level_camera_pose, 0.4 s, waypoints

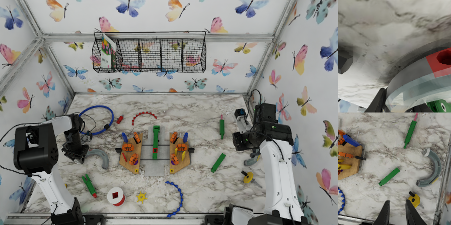R 275 650 377, -8 90 42, 98 0 18, 25. L -442 861 396, -11 95 -28, 97 4 -26, 36. Camera 883, 0 78 63, 100 0 0
R569663344492590542598500518025 L389715349489595472597504474036

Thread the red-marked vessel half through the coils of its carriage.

R569663344492590542598500518026 L390716349490596472597503474054
